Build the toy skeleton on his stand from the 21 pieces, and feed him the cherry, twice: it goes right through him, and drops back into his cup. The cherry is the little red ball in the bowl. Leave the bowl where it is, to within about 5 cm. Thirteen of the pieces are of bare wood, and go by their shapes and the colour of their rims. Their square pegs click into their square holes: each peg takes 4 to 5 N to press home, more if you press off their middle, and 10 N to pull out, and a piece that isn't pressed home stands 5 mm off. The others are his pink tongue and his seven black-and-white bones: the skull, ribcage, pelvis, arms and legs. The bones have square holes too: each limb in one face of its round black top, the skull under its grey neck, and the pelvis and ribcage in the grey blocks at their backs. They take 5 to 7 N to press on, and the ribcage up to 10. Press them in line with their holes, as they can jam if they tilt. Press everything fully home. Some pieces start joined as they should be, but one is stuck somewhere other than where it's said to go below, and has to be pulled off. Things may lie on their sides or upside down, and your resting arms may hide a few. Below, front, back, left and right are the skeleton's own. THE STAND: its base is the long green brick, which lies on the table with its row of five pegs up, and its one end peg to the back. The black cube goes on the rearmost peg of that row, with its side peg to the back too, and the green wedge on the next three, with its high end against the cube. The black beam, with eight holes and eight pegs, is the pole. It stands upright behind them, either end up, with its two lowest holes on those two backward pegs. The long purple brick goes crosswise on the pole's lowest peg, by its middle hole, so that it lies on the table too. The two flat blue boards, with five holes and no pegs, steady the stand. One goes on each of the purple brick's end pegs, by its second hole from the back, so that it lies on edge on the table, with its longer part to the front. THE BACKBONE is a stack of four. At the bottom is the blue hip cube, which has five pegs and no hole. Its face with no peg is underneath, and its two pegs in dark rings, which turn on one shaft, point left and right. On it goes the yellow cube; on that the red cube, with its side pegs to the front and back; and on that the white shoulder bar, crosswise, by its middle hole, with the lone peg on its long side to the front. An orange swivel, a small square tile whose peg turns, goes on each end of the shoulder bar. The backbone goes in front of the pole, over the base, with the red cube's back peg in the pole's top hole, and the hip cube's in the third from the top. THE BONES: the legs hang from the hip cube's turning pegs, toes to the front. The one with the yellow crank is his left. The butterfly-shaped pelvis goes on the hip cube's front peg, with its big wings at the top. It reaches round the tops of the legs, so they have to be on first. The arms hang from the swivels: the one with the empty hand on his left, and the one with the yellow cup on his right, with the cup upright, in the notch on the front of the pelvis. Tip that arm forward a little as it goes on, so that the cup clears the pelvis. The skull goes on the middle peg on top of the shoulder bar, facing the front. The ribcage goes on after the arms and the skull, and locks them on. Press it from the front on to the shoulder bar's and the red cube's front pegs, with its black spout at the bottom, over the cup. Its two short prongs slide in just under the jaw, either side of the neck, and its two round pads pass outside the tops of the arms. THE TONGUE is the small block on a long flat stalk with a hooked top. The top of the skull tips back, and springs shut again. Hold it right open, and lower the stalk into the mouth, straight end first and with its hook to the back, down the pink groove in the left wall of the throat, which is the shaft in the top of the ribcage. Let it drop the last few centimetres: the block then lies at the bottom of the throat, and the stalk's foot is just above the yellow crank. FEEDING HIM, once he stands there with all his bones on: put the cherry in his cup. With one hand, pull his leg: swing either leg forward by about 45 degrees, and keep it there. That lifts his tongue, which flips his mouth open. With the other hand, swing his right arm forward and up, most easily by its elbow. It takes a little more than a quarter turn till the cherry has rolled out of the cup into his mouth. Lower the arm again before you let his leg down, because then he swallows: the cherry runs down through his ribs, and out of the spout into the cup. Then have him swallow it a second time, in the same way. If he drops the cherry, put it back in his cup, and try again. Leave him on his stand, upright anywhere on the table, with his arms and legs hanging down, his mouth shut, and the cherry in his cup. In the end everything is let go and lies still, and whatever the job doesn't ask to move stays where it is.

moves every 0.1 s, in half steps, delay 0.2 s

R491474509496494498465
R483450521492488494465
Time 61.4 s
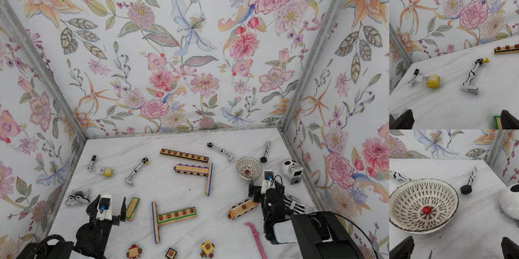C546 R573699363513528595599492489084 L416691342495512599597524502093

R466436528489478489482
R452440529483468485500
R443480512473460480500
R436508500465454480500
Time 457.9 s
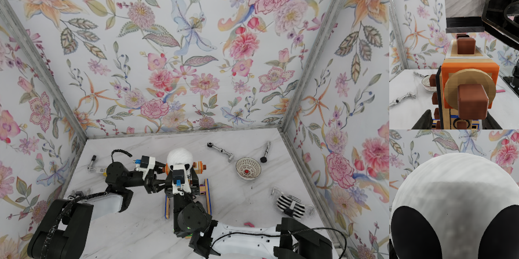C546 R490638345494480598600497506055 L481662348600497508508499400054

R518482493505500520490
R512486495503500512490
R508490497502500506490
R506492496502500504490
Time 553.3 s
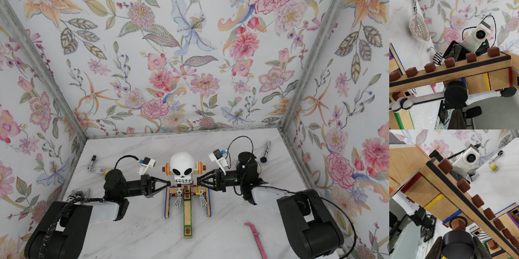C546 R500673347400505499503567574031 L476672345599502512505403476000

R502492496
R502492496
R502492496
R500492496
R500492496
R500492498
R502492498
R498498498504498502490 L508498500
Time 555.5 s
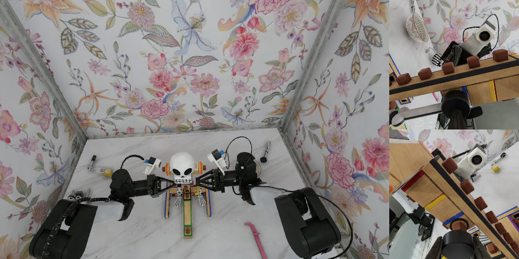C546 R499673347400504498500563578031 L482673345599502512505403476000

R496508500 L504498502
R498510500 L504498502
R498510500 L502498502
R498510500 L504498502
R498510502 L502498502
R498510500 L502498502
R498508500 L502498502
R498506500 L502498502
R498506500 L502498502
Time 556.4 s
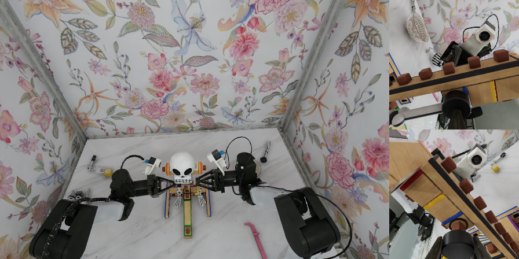C546 R499673347400504498500563578031 L482673345599502512505403476000

R492506500 L502498502
R488506499
R488506499
R494506502
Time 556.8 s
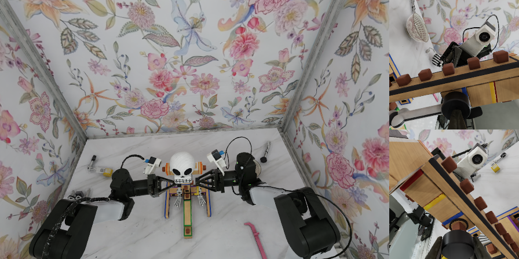C546 R498673347400504497500563578031 L482672345599503512505403476000

R498506504
R500506504
R500506502
R500504502
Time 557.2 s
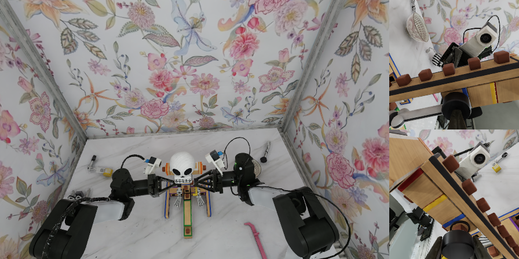C546 R498673347400504497500562578031 L482673345599503512505403476000

R500506502
R500506502
R500506502
R500506502
R500506502
R500506502
R500506500
R500504500
hold
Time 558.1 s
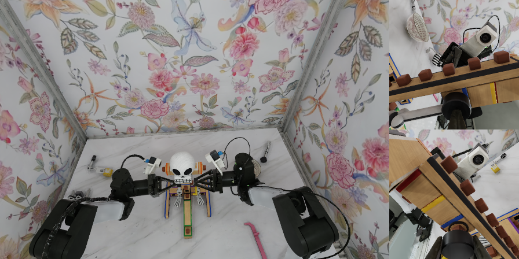C546 R498673347400504498501562579031 L482673345599503512505403476000

hold
hold
hold
hold
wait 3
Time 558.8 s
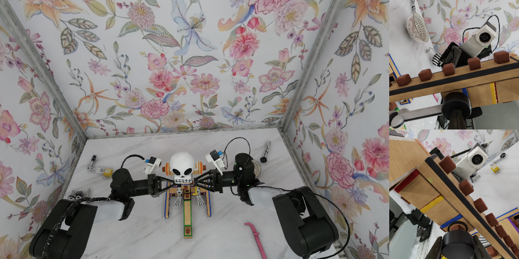C546 R498673347400504498501563578031 L482673345599503512505403476000

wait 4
R494502498500498500490
R488502497
R488502499
R494498502
R494498502
R494498502
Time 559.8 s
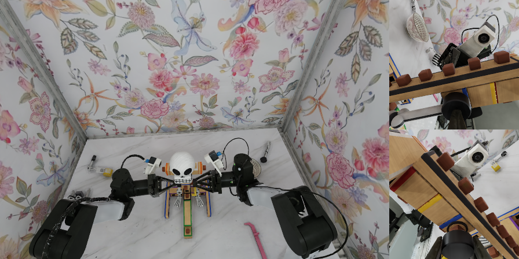C546 R497674347400504497500563577031 L482673345599503512505403476000

R496498502
R496498502
R496498502
R496498502
R496498502
R496498502
R496498502
R496498502
R496498500
R496498502
R494498502500498500490
R490498501
R492498500
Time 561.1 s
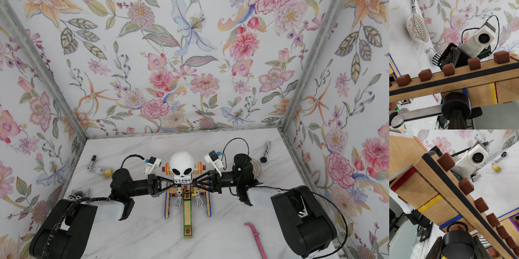C546 R496674347400504497500563578031 L482673345599503512506403476000

R492498500
hold
hold
hold
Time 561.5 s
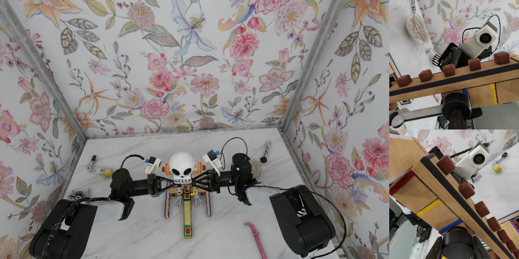C546 R495674347400504497500562578031 L482673345599503512506403476000

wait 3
R498500498 L504498498
R494500496498496500490 L506498496
R494500496 L506498494
R492500496 L508498495500502500500
R492500494 L510498495
R493500492 L510498493
R492500494 L510498495
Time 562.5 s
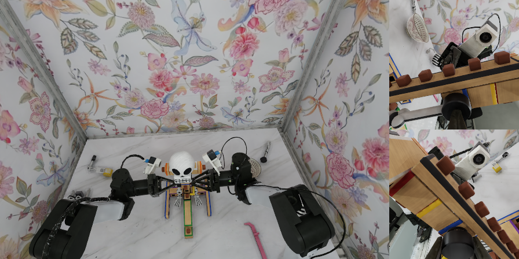C546 R495674347400504496499563578031 L482673345599503512506403476000

R494500494 L508498495
R494498494 L508498495
R494500494 L508498495
R491498489500496500490 L513498491500506500500
R485498487502494500490 L519498487500508500500
R481496483502494500490 L521498483500510500500
R477496481502492500490 L525496480502510500500
R477496481502492500490 L527496480502510500500
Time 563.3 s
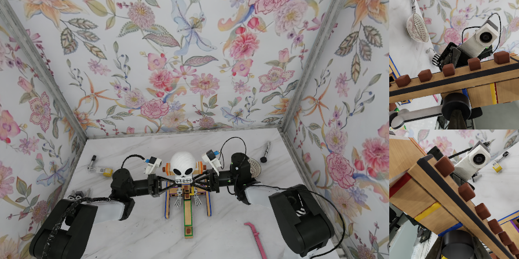C546 R494674347400504496499563578031 L482672345599503512506403476000

R475496478502492500490 L527496480502512500500
R475496478504492500490 L527496480502512500500
R475496478504492500490 L527496480502512500500
R481496485502494500490 L521498485500508500500
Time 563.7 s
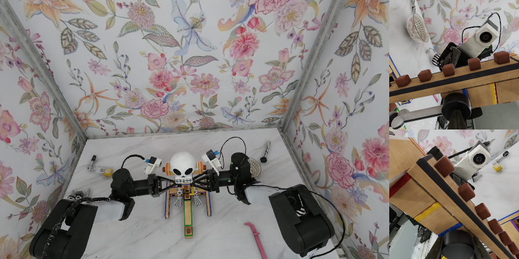C546 R495674347400504496499563577031 L482672345599503512505403476000

R487498487 L517498489500506500500
R491498489502496500490 L512498493500504500500
R495500492 L508498497500502500500
R496500494500498500490 L506498498
R500500496 L502500500500500500500
R504500498500500500490 L498500502
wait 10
R502500498500500500516 L480500499502500504500
R500500498500500500516 L462500496504504506500
R500500498500500500514 L460502496505504512532
L464500494507504518532
R520498501 L472502496507502522520
R540496502 L474514494502502524500
